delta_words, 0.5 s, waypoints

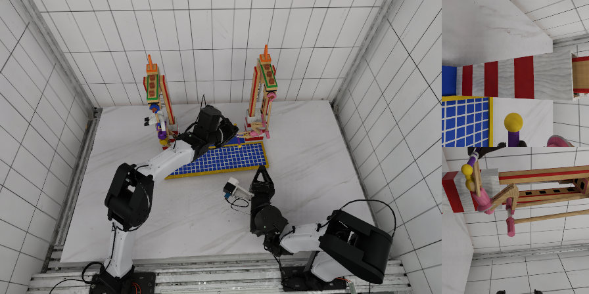R 130 731 395, 10 -9 99, 5 -99 -9, 21. L 54 769 588, 63 51 59, 58 -81 7, 6. Camera 933, 0 83 55, 100 0 0

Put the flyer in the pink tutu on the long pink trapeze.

R right 0 tipright 1 open 1 L right 14 up 1 away 2 tipaway 0 close 6
